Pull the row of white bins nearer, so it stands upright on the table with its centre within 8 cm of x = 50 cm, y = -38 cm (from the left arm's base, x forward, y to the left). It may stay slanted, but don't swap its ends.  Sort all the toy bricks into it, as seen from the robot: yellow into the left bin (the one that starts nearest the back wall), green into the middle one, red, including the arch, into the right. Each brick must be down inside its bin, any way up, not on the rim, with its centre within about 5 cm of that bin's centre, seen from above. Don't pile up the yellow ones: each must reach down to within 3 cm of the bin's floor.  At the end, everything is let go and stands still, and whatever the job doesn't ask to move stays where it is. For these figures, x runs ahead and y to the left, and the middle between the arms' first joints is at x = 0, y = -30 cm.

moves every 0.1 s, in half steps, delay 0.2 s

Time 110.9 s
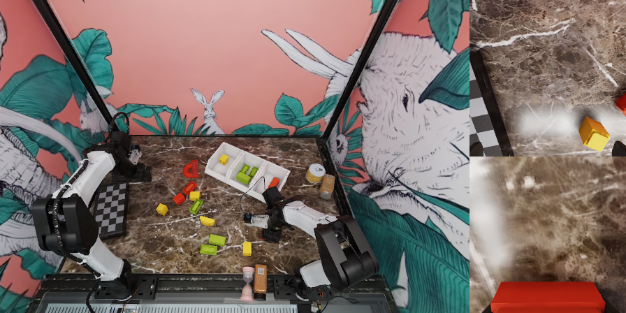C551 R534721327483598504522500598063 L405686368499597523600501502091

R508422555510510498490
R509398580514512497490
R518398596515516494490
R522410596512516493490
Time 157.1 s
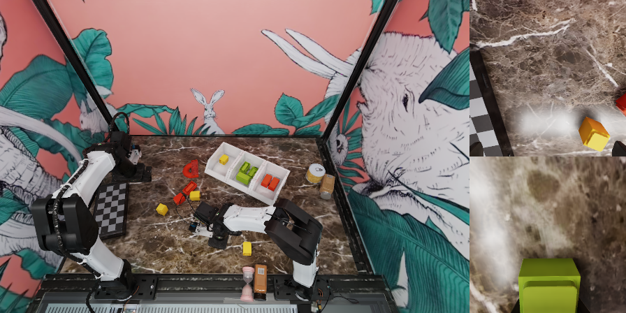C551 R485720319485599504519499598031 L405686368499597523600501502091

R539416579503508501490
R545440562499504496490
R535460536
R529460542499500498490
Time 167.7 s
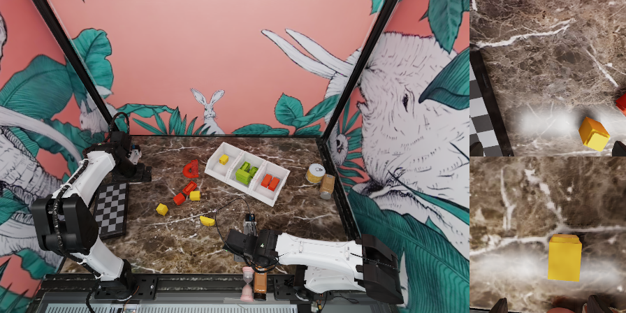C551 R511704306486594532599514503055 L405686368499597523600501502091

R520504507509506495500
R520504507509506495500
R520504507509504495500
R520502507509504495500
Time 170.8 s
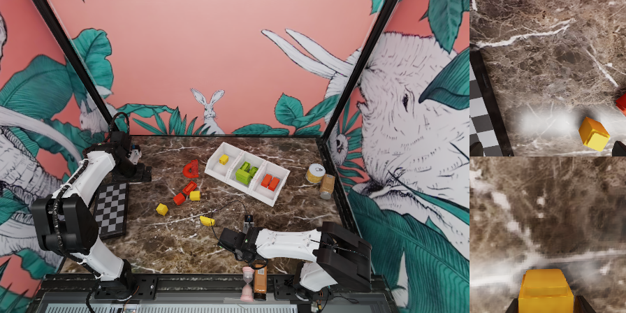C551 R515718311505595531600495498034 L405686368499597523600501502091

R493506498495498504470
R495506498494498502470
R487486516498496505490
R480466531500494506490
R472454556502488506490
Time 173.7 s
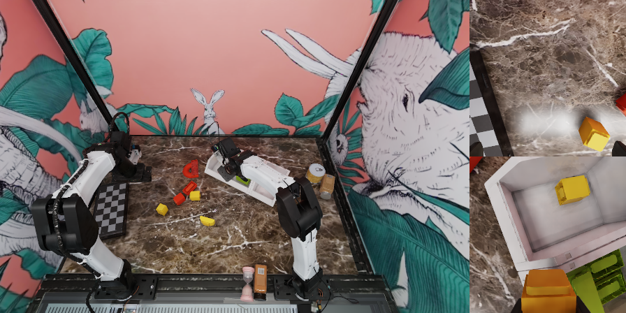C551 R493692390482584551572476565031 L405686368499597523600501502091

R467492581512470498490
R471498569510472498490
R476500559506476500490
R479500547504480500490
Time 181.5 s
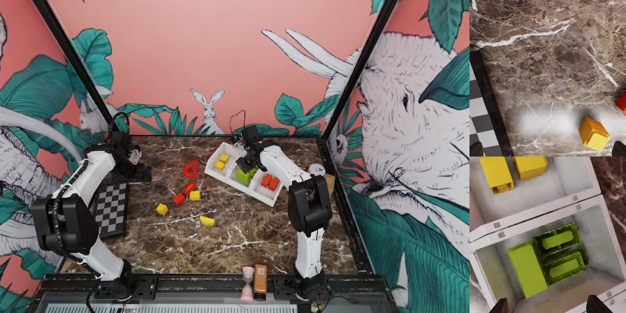C551 R515689391484589543577484562055 L405686368499597523600501502091

R570474443487534509500
R566478444487532509500
R570478443486534508500 L505482492504500500464
R571478440486536508500 L512464482509502501464
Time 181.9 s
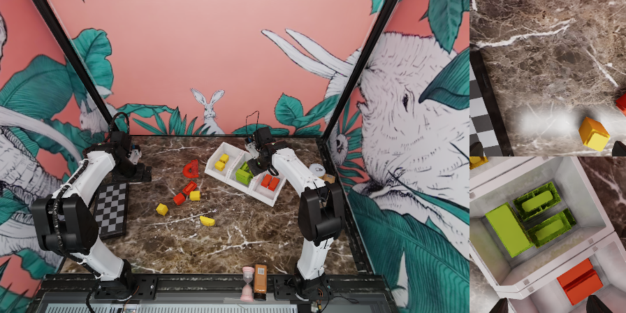C551 R527687384488591540587490548055 L405686368499597523600501502091

R566480442488534507500 L517452476513502501481
R569480439488534507500 L527466458516510498500
R571480438490536506500 L537494445518520497500
R571482438489534504500 L540516442518524495500
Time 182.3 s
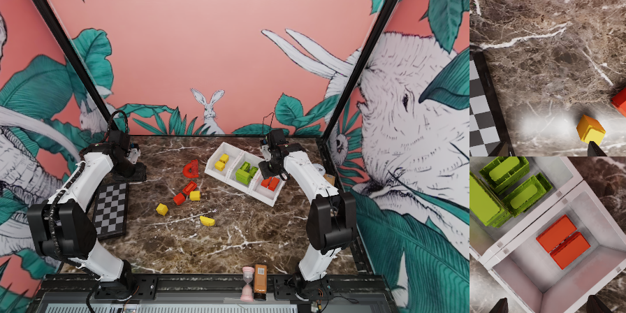C551 R538685377493593537594494533055 L406681366499596527600501501055

R572484438489534504500 L543522456522530496500
R573484440489534504500 L542520471526532494500
R576486436488534502500 L540522476528534496500
R575488434488534502500 L541528480528534496500
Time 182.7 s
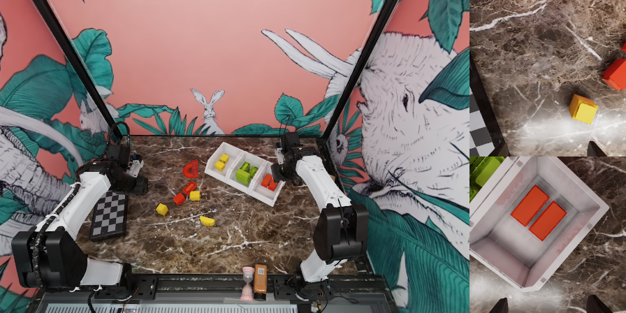C551 R550683370498594534599497516055 L411685354503595532600500491055

R570490437490530502500 L541530484529532497500
R562492439490526502500 L541526489526530496500
R551492448492522501500 L535520495525526497500
R531492462494514502500 L524504508520518497500
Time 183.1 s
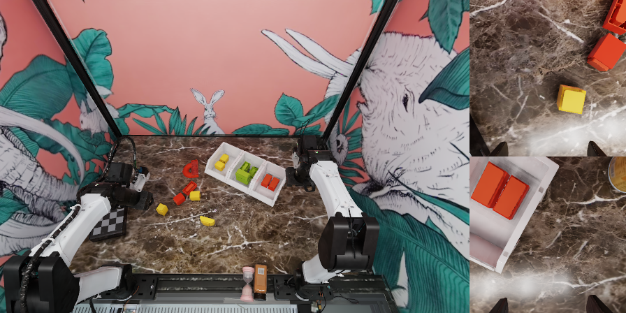C551 R562682362502596529600498499055 L416692347510591539597499477055

R522498468494510502500 L519506510516514498500
R519502471494510502500 L517510511513512499500
R521504471494510500500 L517518504510512498500
R517502472494508502500 L516518502508512499500
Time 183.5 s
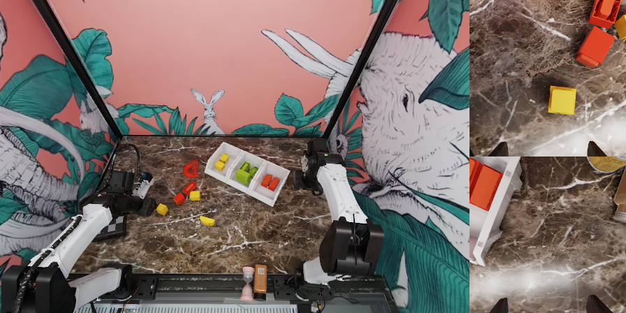C551 R569683358504596527600498491055 L419695345513589544595501470055

R514500475496506501500 L515512505510510498500
R512498476496506501500 L516508507510510498500
R511498479496506501500 L514508508508510499500
R511498479498506501500 L513508506507508497500
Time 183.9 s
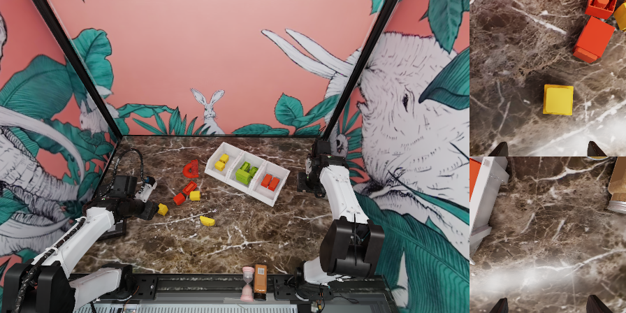C551 R572684356505597524599498487055 L420699344514589544594501467055

R509498479 L513506506507508497500
R506496483 L512504504506506498500
R504492488 L511500506506506498500
R501490491 L509498507506506498500
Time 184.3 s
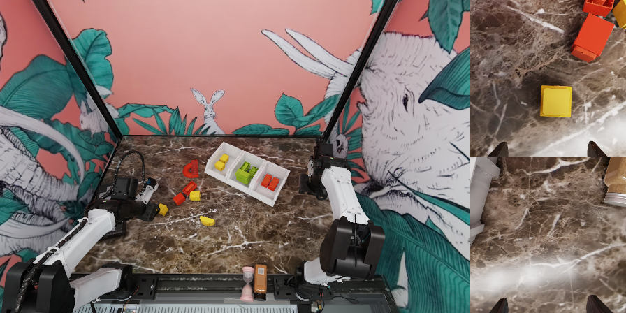C551 R573686354506597522599498484055 L420701344515588544594502465055

R501490491 L508498505506506498500
R501490491 L508498503506504498500
R501490491 L508500503504504499500
R501490491 L508500503504504499500
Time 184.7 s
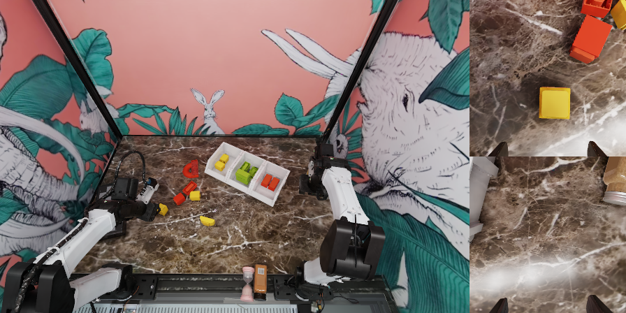C551 R574686354506597522599498484055 L421701344515588545593502464055

R501490491 L508498503506504498500
R501490491 L508498503506504498500
R499490492 L508498503504504499500
R497496493 L508496503504504499500
R497500493 L508496505506504498500
R498502494 L508496505506504498500
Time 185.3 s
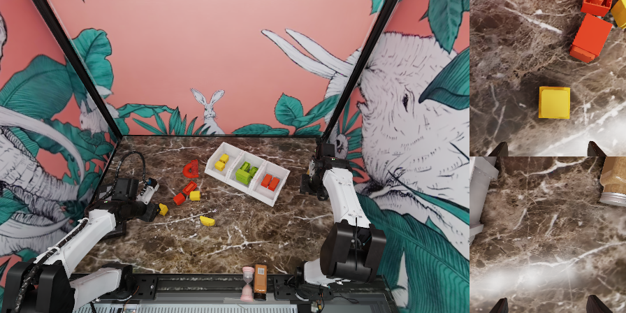C551 R574684354506597524599498483055 L421701344515588545593502464055

R498502494 L508496505506504498500
R498502494 L508496503504504499500
R498502494 L508496503504504499500
R498502494 L506496504
R499502496 L506496504
L506498504
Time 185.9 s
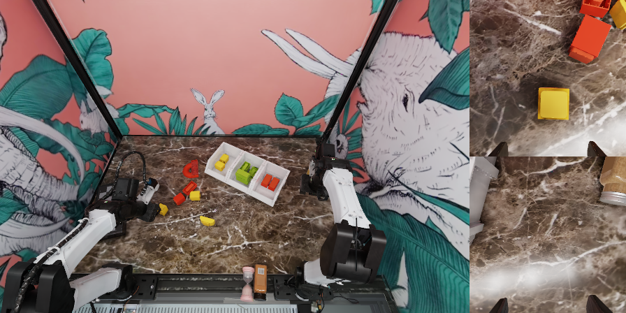C551 R574684353506597524599498483055 L421701344516588545593502464055

L506496504
L505496502
L505498502
L505498502
L505498502
L505498502
L510508509509504495500
L511520513513506491500
L516534520513506491500
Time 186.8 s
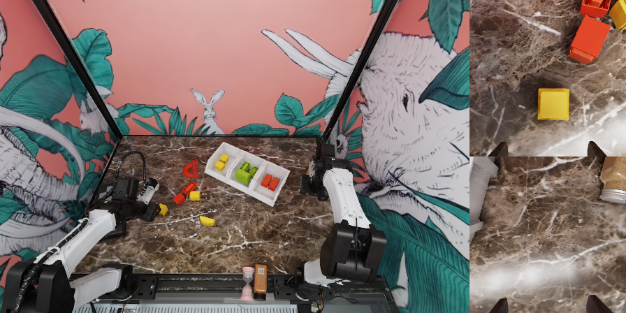C551 R574684353506597523599498483055 L421701344516588545593502463055

L518536530515506490500
L518538540512504493500
L516542541509502495500
L515534539507500495500
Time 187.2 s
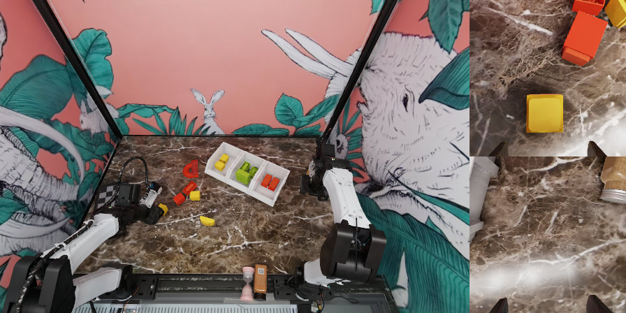C551 R574684353506597523599498483055 L423708345521585548592500461055

L515526533505500496500
L510512526505500496460
L506504517505498496460
L504500511503498497464
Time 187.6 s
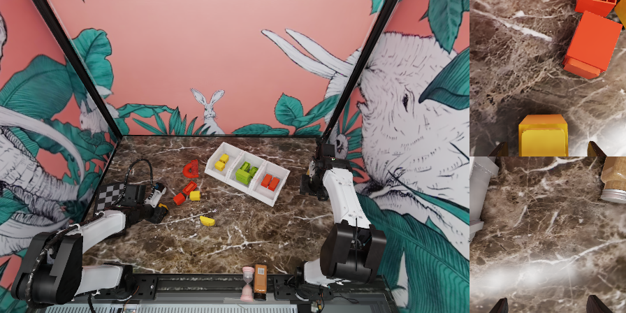C551 R574684353506597523599498483055 L425714349522585548591499459045

L503506501499498498470
L502506499497498499470
L502506499497498499470
L500478506502496499490
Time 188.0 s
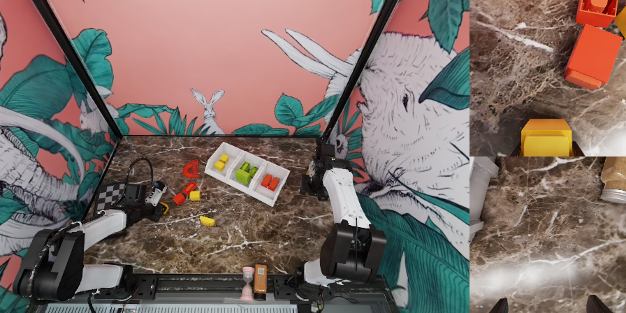C551 R574684353506597523599498483055 L425714351523583550591500459030

L499448513506496498490
L519416531505498496490
L539390551503500492490
L562396566501500491490
L572420564494498490490
L568460555488496492490
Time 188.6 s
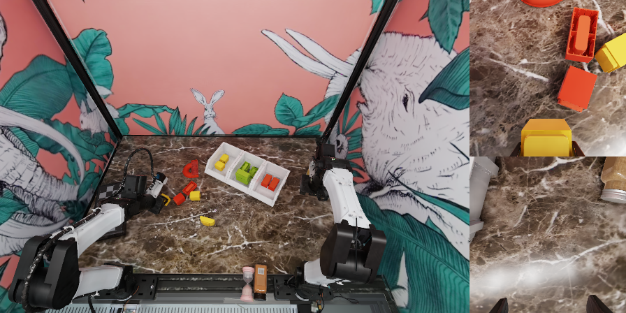C551 R574684353506597523599498483055 L430700357526580555590500457030

L559478552488494492490
L551480553493494492490
L553478559496494491490
L557478564499494492490
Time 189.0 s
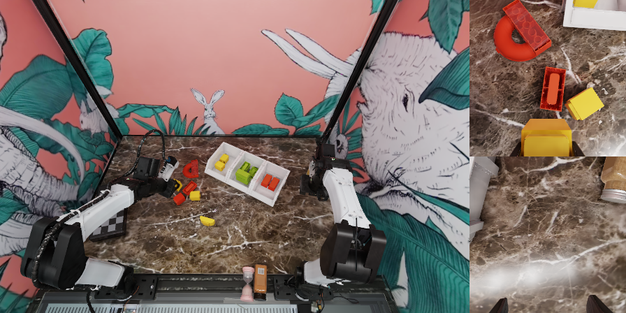C551 R574684353506597523599498483055 L442691367532579552589495454030

L559480565499496492490
L560484567499496492490
L561486569499496492490
L563488568498496490490
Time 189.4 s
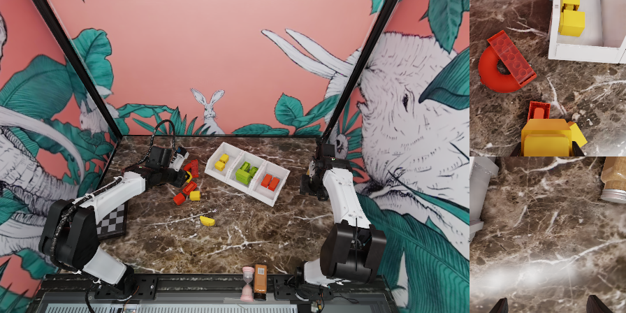C551 R574684353506597523599498483055 L452688376536578552588491453030

L565492567500496489490
L565496567500498489490
L565498567500498489490
L568500570500498489490
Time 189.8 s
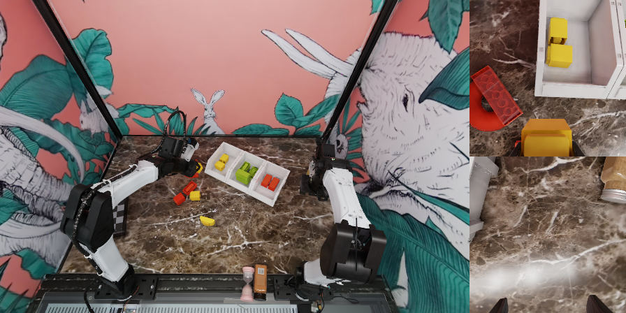C551 R574684353506597523599498483055 L462686387539576552587488452030

L570502570500498489490
L571504567500500489490
L569512563498500490490
L569520561498500490490
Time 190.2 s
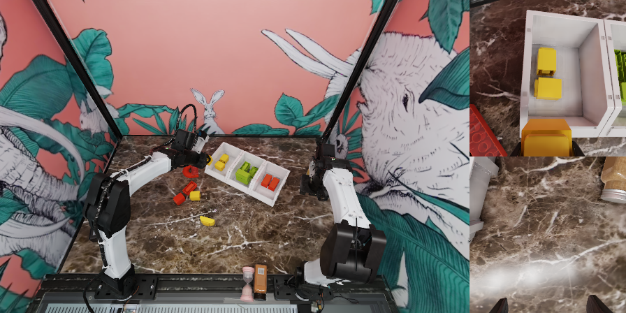C551 R574684353506597523599498483055 L473686397543573553586485451030

L569524561496500491490
L567532558496500491490
L561536552496500491490
L550536541497498493490
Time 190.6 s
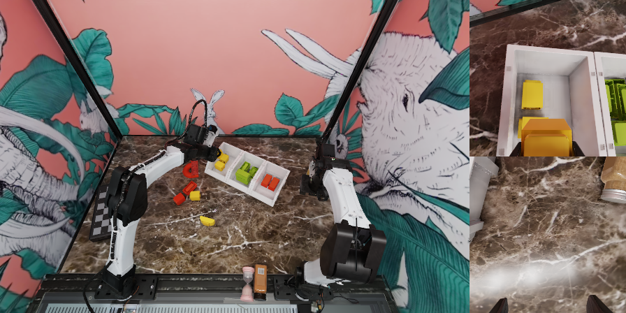C551 R574684353506597523599498483055 L484688408547570553584482450030

L541534534497498493490
L530524527498498494490
L523524521
L518526514
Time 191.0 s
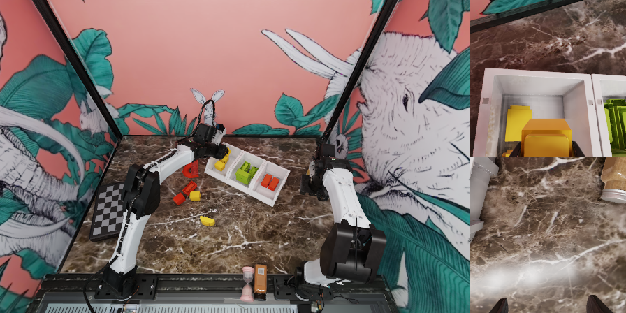C551 R574685353506597523599498483055 L492693414550569553584479449030

L515530511495498498490
L517532511
L516530513
L514528509
